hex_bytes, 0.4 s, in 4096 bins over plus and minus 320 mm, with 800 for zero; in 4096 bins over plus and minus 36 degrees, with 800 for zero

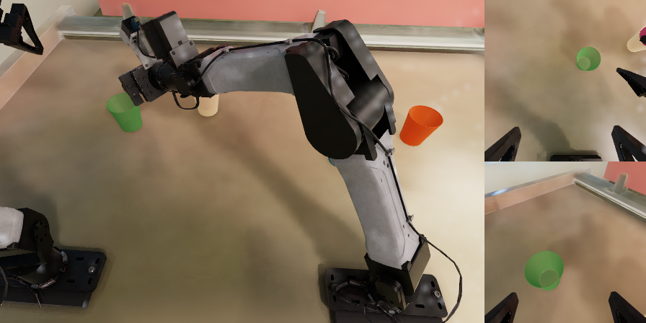R -224 391 545, -67 46 58, 66 0 75, 92. L -390 255 440, 3 90 44, 100 0 -5, 95. Camera 562, 0 79 61, 100 0 0

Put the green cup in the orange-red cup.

7ED7B082282C8437EF012800800800800800800000
